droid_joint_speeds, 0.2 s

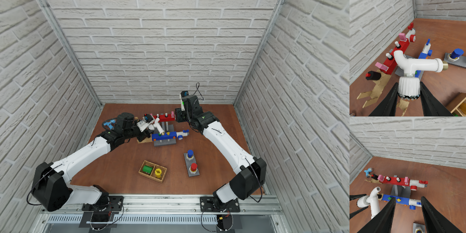R joints 31 85 86 -38 7 14, 386 -102 300, 74 30 -60, 28 -95 -13, 48. L joints -30 78 59 -17 12 25, 336 73 215, 59 -57 -57, -78 -58 -23, 38. Camera -140 -73 889, 64 1 -77, 1 -100 0

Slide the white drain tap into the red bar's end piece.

[-0.70, -0.34, -0.41, -0.75, -1.57, -0.53, 0.45, -0.40, 0.54, 0.04, 0.74, 0.13, 0.21, 1.00]
